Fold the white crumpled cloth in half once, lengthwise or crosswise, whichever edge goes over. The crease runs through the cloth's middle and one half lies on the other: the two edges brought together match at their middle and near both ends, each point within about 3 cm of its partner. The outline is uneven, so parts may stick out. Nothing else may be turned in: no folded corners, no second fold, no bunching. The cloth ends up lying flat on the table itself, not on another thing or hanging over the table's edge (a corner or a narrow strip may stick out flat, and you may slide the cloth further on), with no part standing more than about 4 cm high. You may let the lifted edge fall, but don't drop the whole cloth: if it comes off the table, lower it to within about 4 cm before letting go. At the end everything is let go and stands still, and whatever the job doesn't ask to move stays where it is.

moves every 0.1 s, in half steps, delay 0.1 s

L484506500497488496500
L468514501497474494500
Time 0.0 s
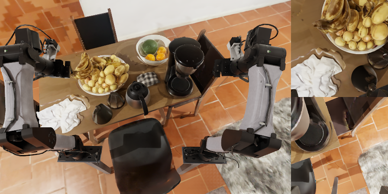C559 R585633361501586551600500498092 L408637365503588547600498497092

L436532502491446486492
L408546503487424482492
L392564503485406476490
L387576503486396475494
L394588500485390474491
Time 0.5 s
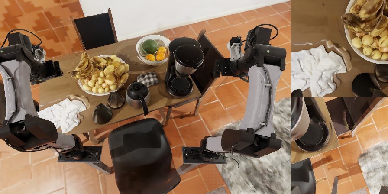C559 R585633361501586551600500498092 L391648365493592538590489543079

L400594496485386474493
L410604495485384474491
L417612494485382474494
L431618493482380474491
L441624491482378474493
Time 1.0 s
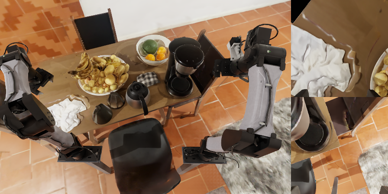C559 R585633361501586551600500498092 L374670365490598519537486592064

L455628492483378477490
L462632491483376477493
L473618490484388480493
L482606491485396481495
L489578492490428488500
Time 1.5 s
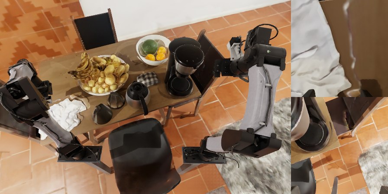C559 R585633361501586551600500498092 L368697364498600501467499594050

L494558494497456494500
L497530496499476497500
L499514497499486497500
L499508497499492497500
L498508499
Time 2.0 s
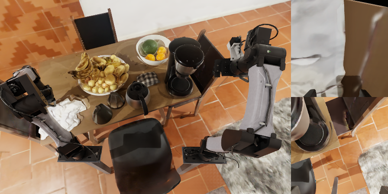C559 R585633361501586551600500498092 L368703363500600499451501587050

L498508499
L498508499
L498504499
hold
hold
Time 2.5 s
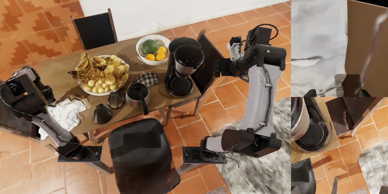C559 R585633361501586551600500498092 L368704363501600498449502586050

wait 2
L500506500
L500512500
L501518498
L503520495
L503520495
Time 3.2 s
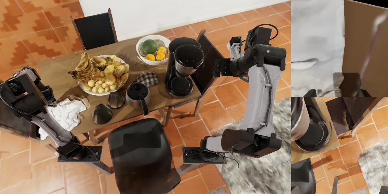C559 R585633361501586551600500498092 L367706364501600499449501586050

L503520495
L503518495
L503518495
L502518496
L505518496
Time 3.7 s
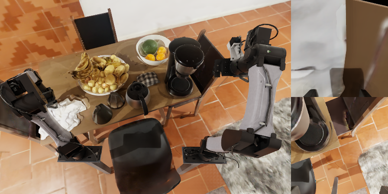C559 R585633361501586551600500498092 L367709364501600499449501586050

L505518496
L505522496
L500500500500500500500
hold
L499498502
L499496502
L499494502
L499494502
L499494502
L499494502500500500460
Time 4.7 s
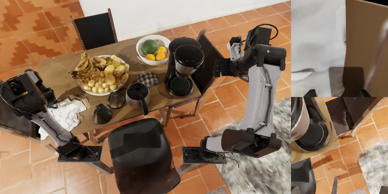C559 R585633361501586551600500498092 L367709364501600499449501586050

L499494502500500500460
L495494509504500502471
L499496502502500501489
L499496502502500501492
L499496502502500501492
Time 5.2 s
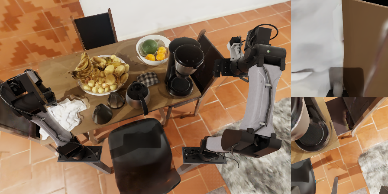C559 R585633361501586551600500498092 L367709363501600499449501586008

L499498502502500501492
hold
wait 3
L501480498498500499492
L502462496
L506428489
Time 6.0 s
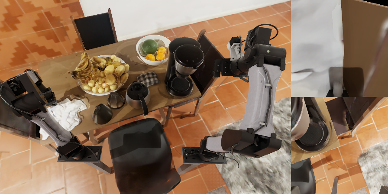C559 R585633361501586551600500498092 L368709363502600498449502586009

L507398488504502505492
L511384474512502511492
L516388466518502514492
L530410444519502515492
L545438420517502511492
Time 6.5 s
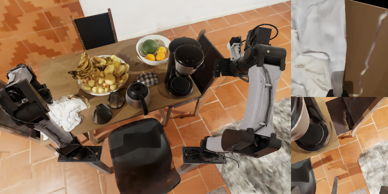C559 R585633361501586551600500498092 L371691357499600502448498585009

L552466407515504510492
L554482407515504510492
L556506408515506510492
L551522414517506511492
L547544421517506511492
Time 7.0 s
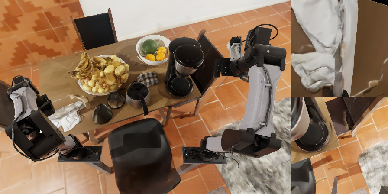C559 R585633361501586551600500498092 L383687336490598516447482583009

L543560428517508511492
L536566445513508509492
L529566459511510508492
L519552476509510505492
L513542484505508503492
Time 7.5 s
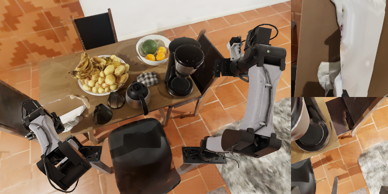C559 R585633361501586551600500498092 L389698325483595526448469580009

L507522495504508502492
L506512497501508503492
L503504499499508502492
L503502499499506502492
L503502499499506502492
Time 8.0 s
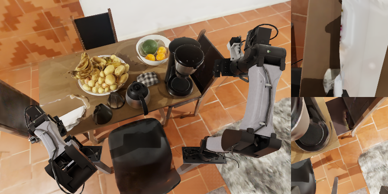C559 R585633361501586551600500498092 L390702323482594528450466580009

L503502499499506502492
hold
hold
hold
hold
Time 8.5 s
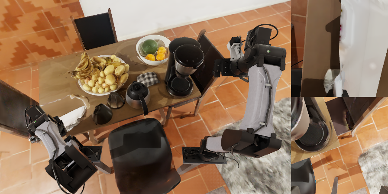C559 R585633361501586551600500498092 L390702323482594529452466581009

hold
L500500500500500500522
L500500500501500498522
L500500500501500498516
hold
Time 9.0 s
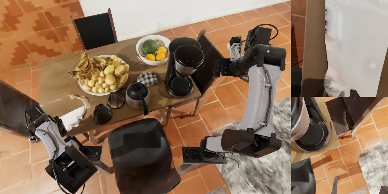C559 R585633361501586551600500498092 L390702323482594529453466581029

hold
hold
L498476499493498501507
L500454500486496504507
L491404513477494508516
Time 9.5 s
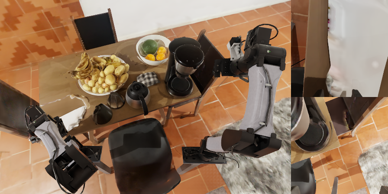C559 R585633361501586551600500498092 L393701322486596525453471583036

L476366523473488517513
L464352537468484521519
L460354545469480524513
L461376547473480524514
L463396548480480525509
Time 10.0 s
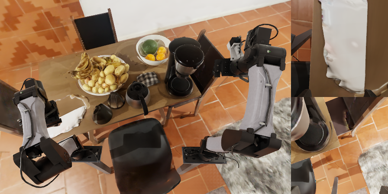C559 R585633361501586551600500498092 L391675329482598501454491588065

L471434530490484519500
L477460517498486517500
L485478503501490512500
L489480503502494510500
L489482503502496510500
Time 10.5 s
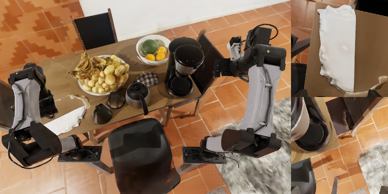C559 R585633361501586551600500498092 L389669332478597495450493586070

L491482504502496508500
L492486502501496507500
L495492502
L497496501
hold
